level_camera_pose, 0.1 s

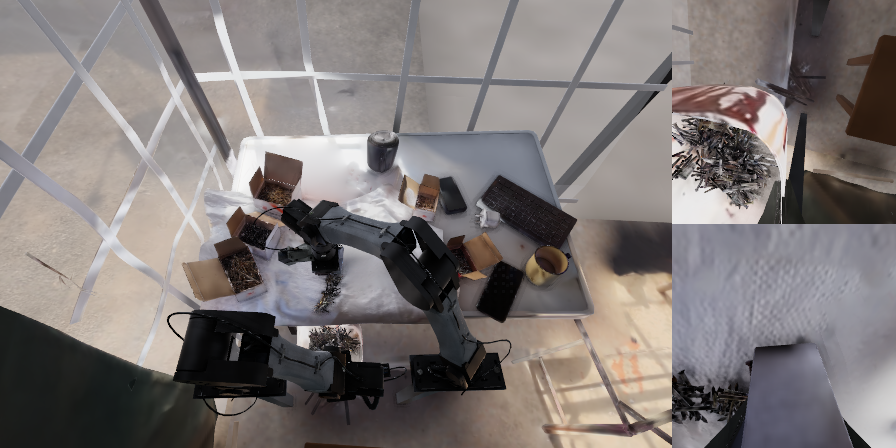R -33 876 382, 3 100 7, -8 -6 99, 44. L 8 942 115, 11 98 18, 12 17 -98, 3. Camera 906, -1 87 50, 100 1 0
R492719345503600507492494599044 L502735279511598518512517402003

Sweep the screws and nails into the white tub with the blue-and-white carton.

R492719345503600507492494599042 L502735279511598518512517402000
